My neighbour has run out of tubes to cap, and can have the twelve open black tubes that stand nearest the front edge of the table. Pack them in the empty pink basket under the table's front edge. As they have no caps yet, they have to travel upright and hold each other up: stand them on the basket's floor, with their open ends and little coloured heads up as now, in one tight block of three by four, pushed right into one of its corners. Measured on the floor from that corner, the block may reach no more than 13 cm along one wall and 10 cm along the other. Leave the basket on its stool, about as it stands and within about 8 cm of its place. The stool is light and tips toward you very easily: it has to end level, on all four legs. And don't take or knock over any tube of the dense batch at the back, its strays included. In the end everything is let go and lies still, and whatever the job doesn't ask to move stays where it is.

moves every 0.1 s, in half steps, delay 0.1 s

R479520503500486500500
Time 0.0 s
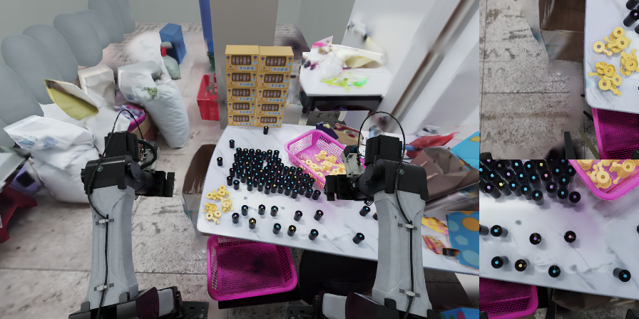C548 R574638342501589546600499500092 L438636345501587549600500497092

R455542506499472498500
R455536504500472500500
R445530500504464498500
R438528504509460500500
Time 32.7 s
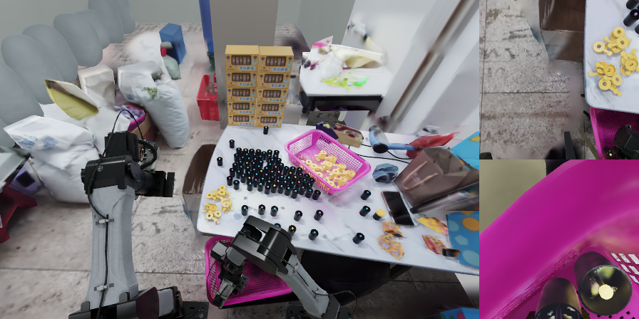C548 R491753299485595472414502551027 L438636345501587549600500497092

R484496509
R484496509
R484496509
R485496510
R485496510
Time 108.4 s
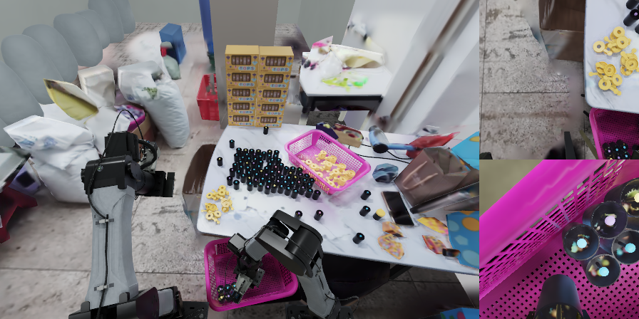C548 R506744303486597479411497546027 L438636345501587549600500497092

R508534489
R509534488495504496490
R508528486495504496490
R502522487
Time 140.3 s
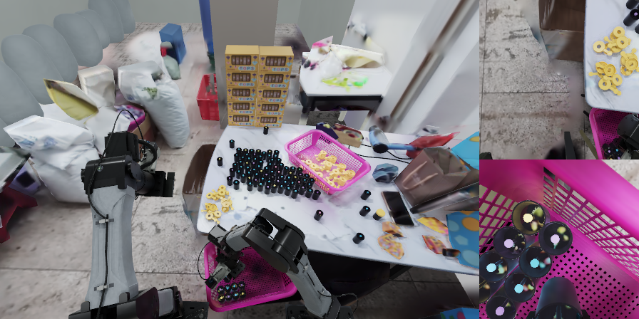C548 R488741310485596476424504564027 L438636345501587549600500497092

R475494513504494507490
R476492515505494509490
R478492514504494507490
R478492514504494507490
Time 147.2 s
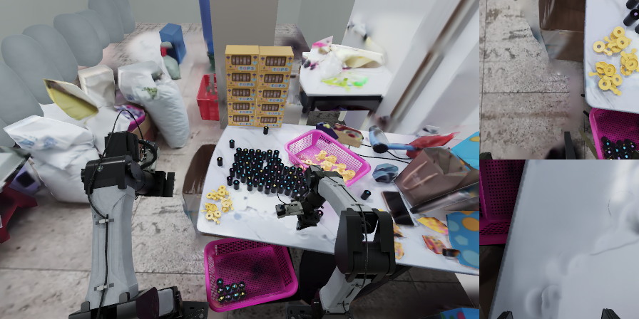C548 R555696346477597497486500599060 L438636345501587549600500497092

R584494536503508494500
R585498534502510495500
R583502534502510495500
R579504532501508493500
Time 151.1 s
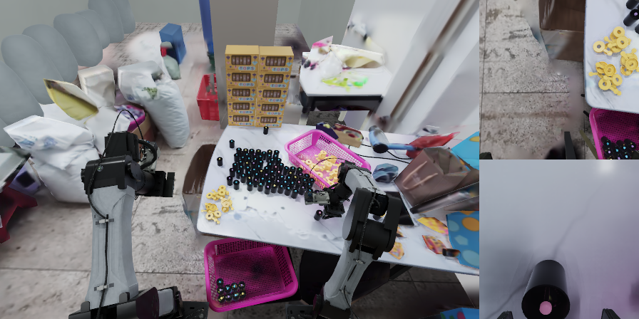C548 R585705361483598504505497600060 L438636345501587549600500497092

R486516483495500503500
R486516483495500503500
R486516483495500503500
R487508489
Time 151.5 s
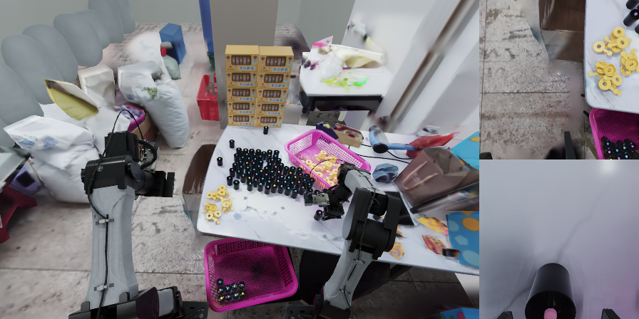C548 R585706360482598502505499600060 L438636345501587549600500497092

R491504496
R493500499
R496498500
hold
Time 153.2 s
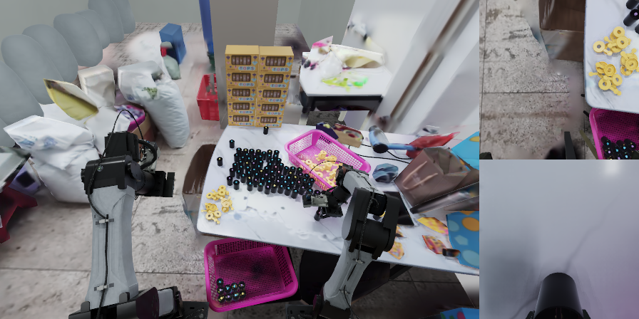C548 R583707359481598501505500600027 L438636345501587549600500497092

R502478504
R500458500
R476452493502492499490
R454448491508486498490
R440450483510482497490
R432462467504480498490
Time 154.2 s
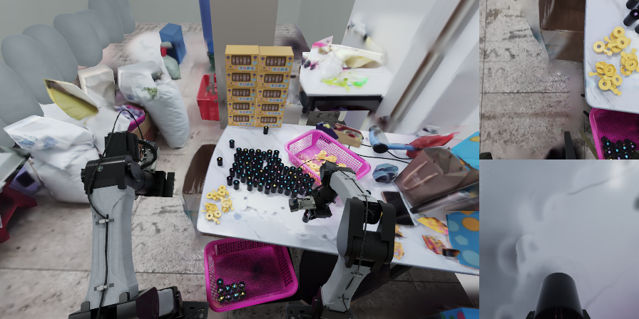C548 R566698352481598499488499599027 L438636345501587549600500497092

R431482458500482500490
R431486458500484500490
R430490456498484501490
R433492457498484501490
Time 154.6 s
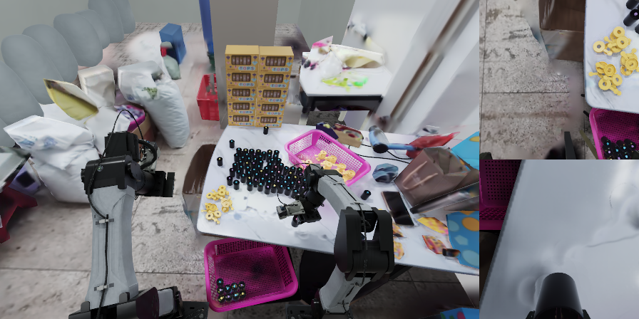C548 R554696346482598497476499597027 L438636345501587549600500497092

R433496457500484500490
R430500456500484500490
R434500459500484500490
R434506463500486500490
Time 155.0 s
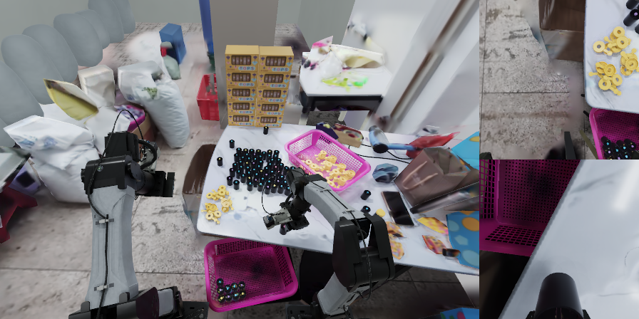C548 R541695339483598493464500593027 L438636345501587549600500497092

R431512462500484500490
R436514462500486500490
R436520462500486500490
R437526464500486500490
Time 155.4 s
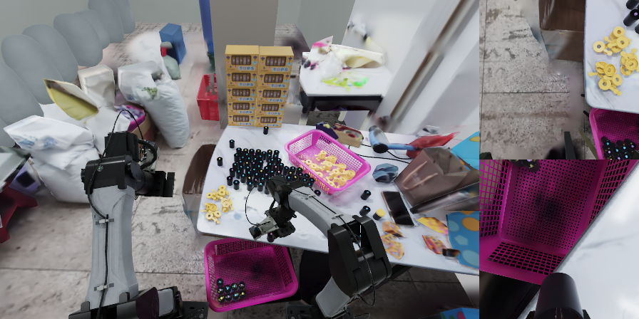C548 R529698333484598491453500588027 L438636345501587549600500497092

R441528464500486500490
R446540464497486499490
R446550464496484497490
R450556463494484497490
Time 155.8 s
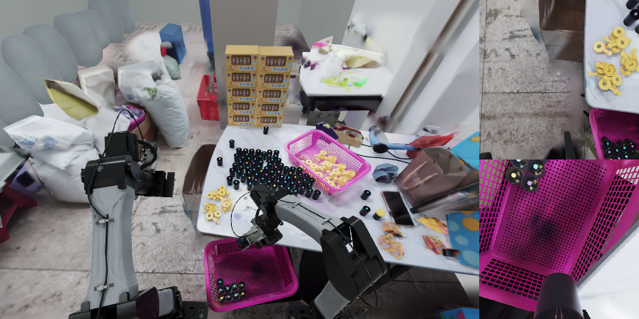C548 R518701328483598493444496583027 L438636345501587549600500497092

R455566463493484495490
R457570464493484495490
R460570465493484495490
R465574465494484494490
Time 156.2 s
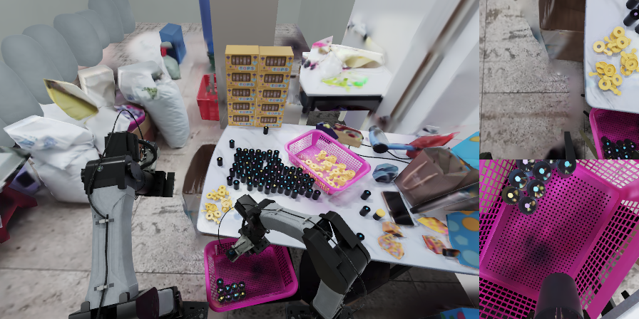C548 R508710324484598491435496576027 L438636345501587549600500497092

R466576466494482494490
R470576466494482494490
R471578468494482494490
R475578471494482494490
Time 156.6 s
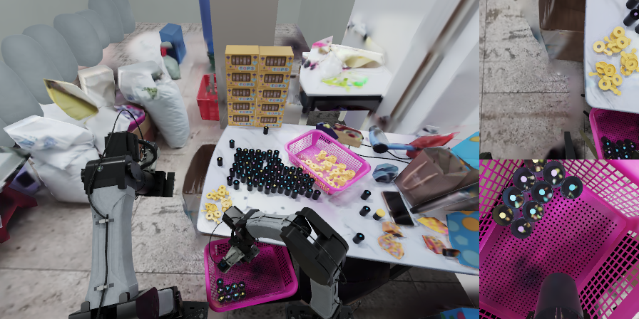C548 R500721320485598489427496568027 L438636345501587549600500497092

R478574473494482494490
R487556480495486496490
R486544487498488496490
R484536491499488498490
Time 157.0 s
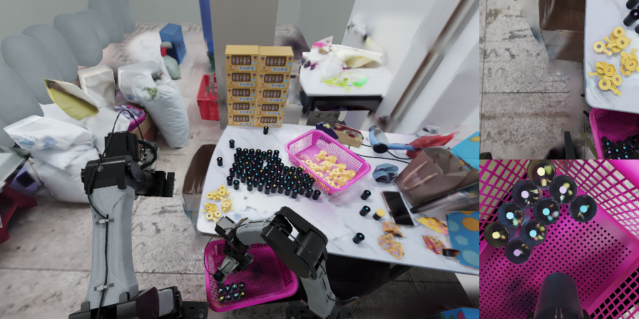C548 R496731316488598486422499563027 L438636345501587549600500497092

R482536492499486498490
R481532499500488500490
R480524504502490504490
R481522503501490502490
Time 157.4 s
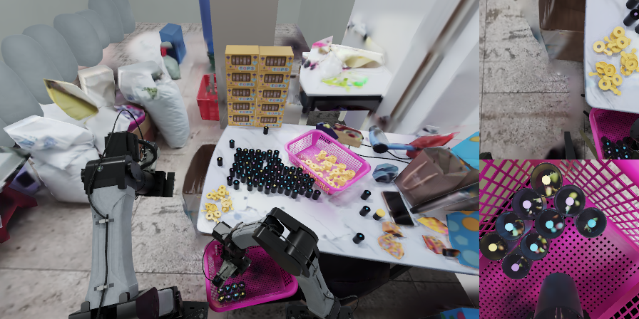C548 R494735313490598485420501560027 L438636345501587549600500497092

R483520502501490502490
R485522501501490502490
R485522501501490502490
R486518503501492502490
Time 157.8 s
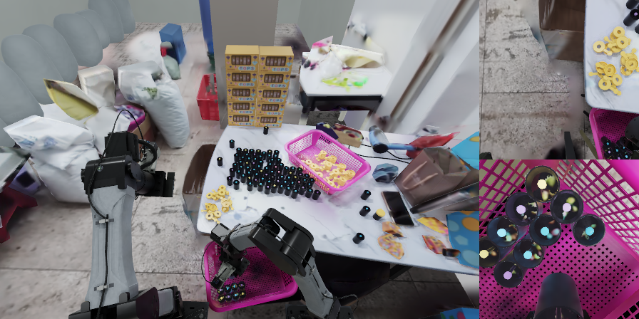C548 R493738313490598485418500558027 L438636345501587549600500497092

R489512504501492502490
R489508506501494502490
R489508506
R489508506
R491508505
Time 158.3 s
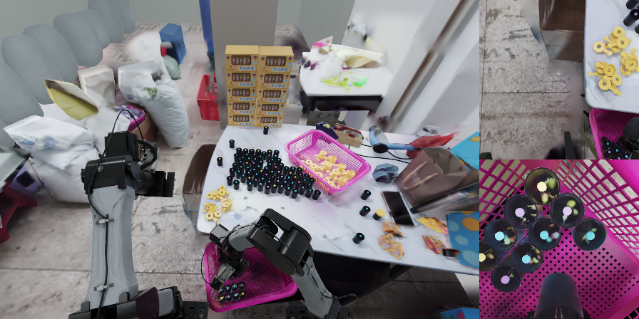C548 R492739313490598485417500557027 L438636345501587549600500497092

R495506503
R496504502
R496502502
hold
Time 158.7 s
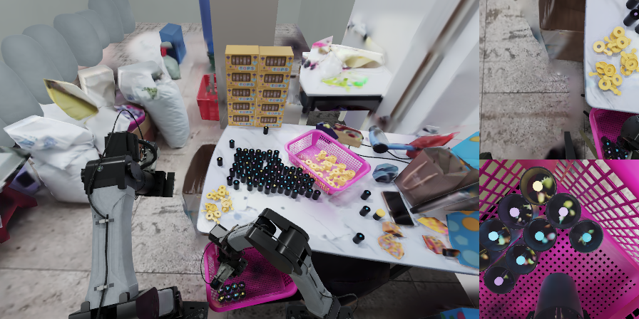C548 R491740313490598485416500555027 L438636345501587549600500497092

hold
hold
R497524495
R492544490
R499542487
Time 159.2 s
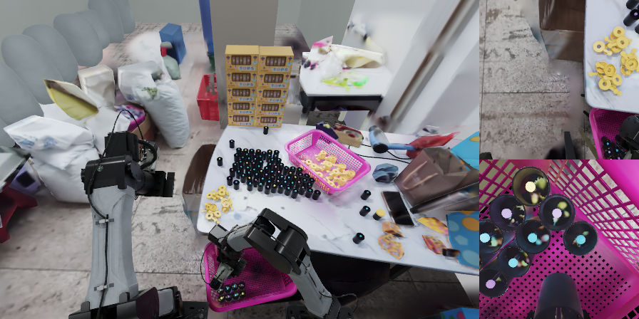C548 R490742314488598486416498554027 L438636345501587549600500497092

R507540487497502495490
R504534495
R507532496
R504528495
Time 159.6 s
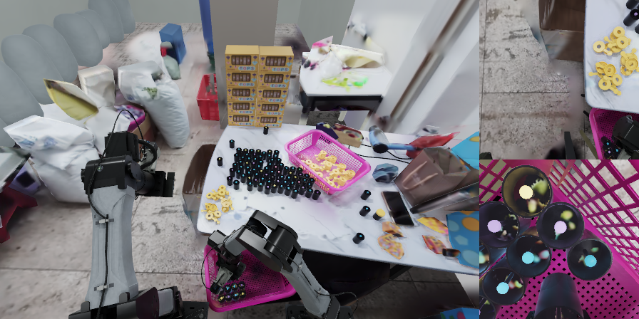C548 R490749312489598485415499553027 L438636345501587549600500497092

R500522496
R500518496
R498512492499506498490
R494506489499506498490
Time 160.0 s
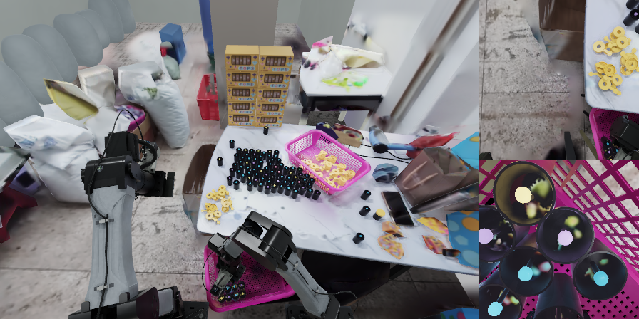C548 R490753311490598485415499552027 L438636345501587549600500497092

R492502490499506498490
R491500491499506498490
R491500491499508498490
R494502494499508498490
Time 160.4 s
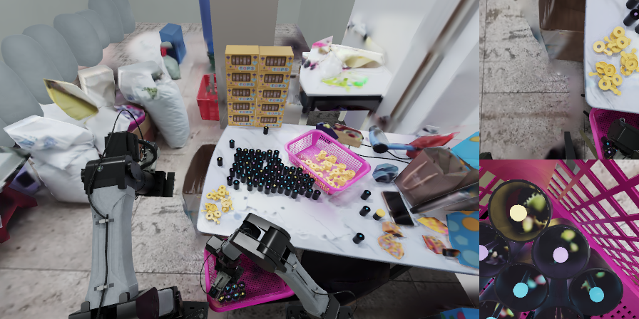C548 R488753310489598485414499552027 L438636345501587549600500497092

R500502496498508496490
R502502499499506498490
R502500499499506498490
R502500499499506498490
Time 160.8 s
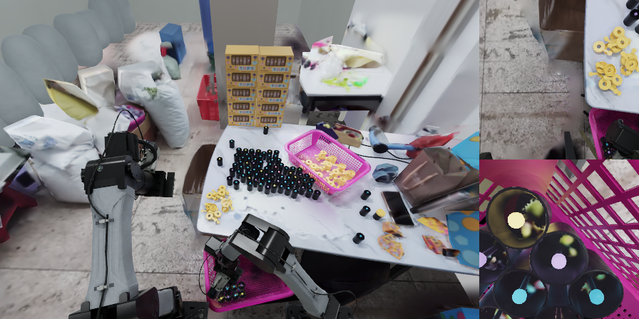C548 R487753309490598485415499552027 L438636345501587549600500497092

R502500499499506498514
R502500499499504498509
hold
hold
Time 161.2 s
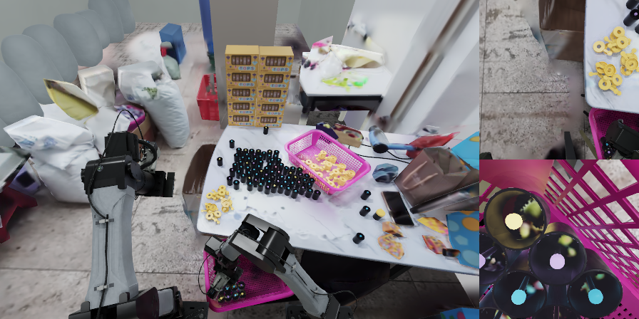C548 R487753309490598485416499554037 L438636345501587549600500497092

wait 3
R508498510
R513498520
R517496527
R522494531
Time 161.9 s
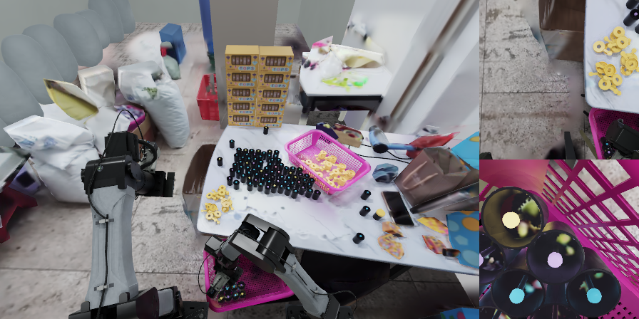C548 R487753310489598485416499555036 L438636345501587549600500497092

R517486523
R510476515
R515432507503508501500
R521386505505518504500
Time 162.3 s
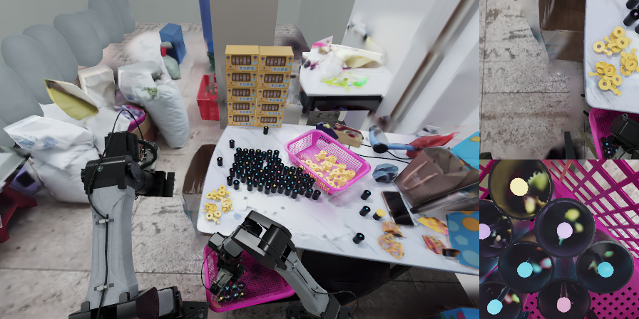C548 R491752311492598483417503556036 L438636345501587549600500497092

R536362517508528507500
R552366524508532507500
R579390527505534502500
R593406524504534498500
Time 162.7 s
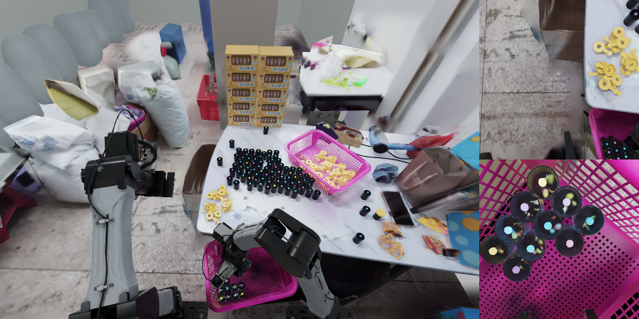C548 R496733313488598486424500565036 L438636345501587549600500497092

R598414529504532498500
R602418533506530499500
R606426535506528499500
R610432533506526499500
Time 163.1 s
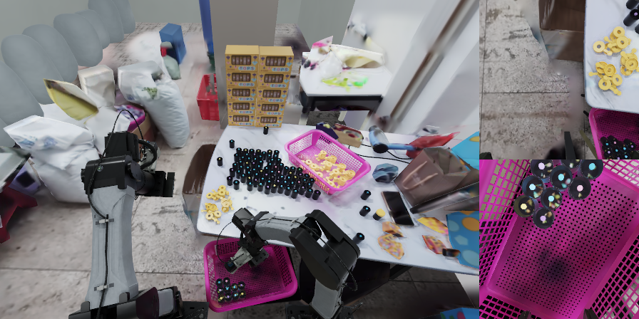C548 R511718318486598488439501579036 L438636345501587549600500497092

R602444528508520498500
R593454524507516496500
R583462518505512497500
R582464521505512497500
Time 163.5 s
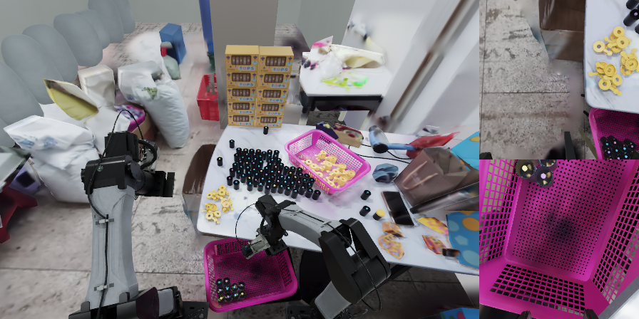C548 R526709323485598490453501588036 L438636345501587549600500497092

R583460527508512498500
R577456533511510499500
R576454538512510498506
R578454539512510498506
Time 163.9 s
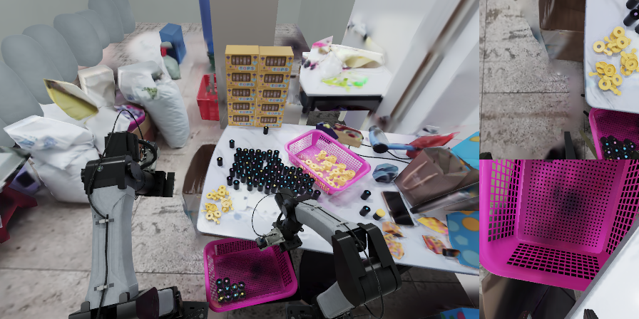C548 R538705326485598490463504593037 L438636345501587549600500497092

R579458536512510498500
R580458538511508496506
R584458536511510496506
R581462535511510494500
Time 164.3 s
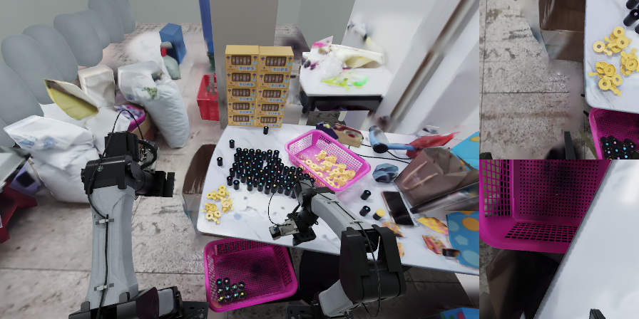C548 R550699331484598493473502596045 L438636345501587549600500497092

R584470532506510494505
R584474529504510495505
R585480526503510494500
R585482526503510494506
